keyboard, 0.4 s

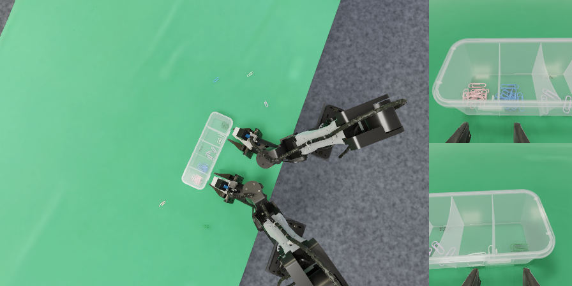R 65 901 103, -80 43 41, 45 1 89, 40. L -3 908 -57, -82 45 36, 41 2 91, 40. Camera 961, 0 100 8, 100 0 0

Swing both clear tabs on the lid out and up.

R> a1 r1 w1 x1 L> a1 x1
